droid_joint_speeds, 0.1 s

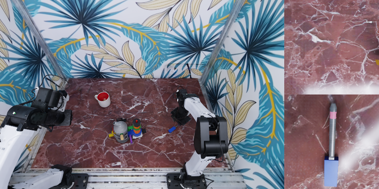R joints 1 98 69 -60 -2 54, 305 -293 79, 1 3 -100, -79 -61 -2, 34. L joints -13 62 80 -80 -5 -12, 223 268 282, 46 -2 -89, 0 -100 3, 16. Camera -109 -65 883, 62 -1 -78, 0 -100 1

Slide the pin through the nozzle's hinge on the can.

[0.01, 0.02, -0.06, 0.08, 0.02, 0.02, 0.63, 0.00, -0.01, -0.01, 0.00, 0.01, 0.00, 0.84]
